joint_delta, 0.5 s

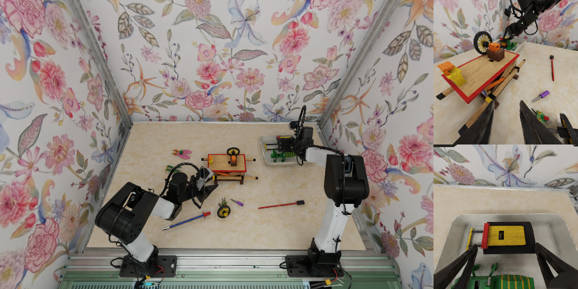R joints -2 117 74 4 -4 -4, 546 -310 75, 77 5 -63, 6 -100 1, 90. L joints -25 94 21 53 30 10, 304 70 89, 53 -79 -30, -83 -55 0, 40. Camera -137 60 876, 64 -1 -77, 0 -100 1

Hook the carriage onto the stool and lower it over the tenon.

R505527528512504510500 L500500500498500500501
